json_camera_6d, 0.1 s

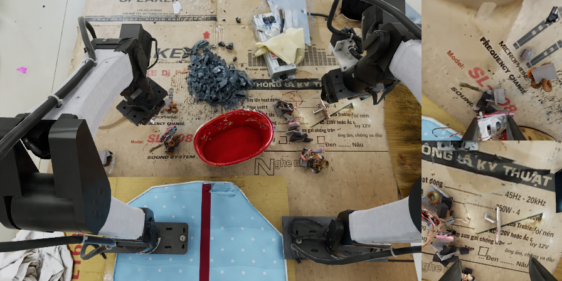R 301 -113 653, 2 12 99, 97 -23 1, 61. L -149 -60 681, 0 31 95, 64 -73 24, 25. Camera 716, -5 -35 -94
{"right": {"position": [0.301, -0.113, 0.653], "rotation": [-0.230, -0.965, 0.124, 0.973, -0.230, 0.011], "gripper": 0.061}, "left": {"position": [-0.149, -0.060, 0.681], "rotation": [-0.772, -0.604, 0.200, 0.636, -0.734, 0.238], "gripper": 0.025}}

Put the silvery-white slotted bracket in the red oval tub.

{"right": {"position": [0.303, -0.100, 0.688], "rotation": [-0.260, -0.957, 0.126, 0.965, -0.257, 0.042], "gripper": 0.061}, "left": {"position": [-0.072, -0.062, 0.655], "rotation": [-0.638, -0.752, 0.165, 0.770, -0.617, 0.164], "gripper": 0.000}}
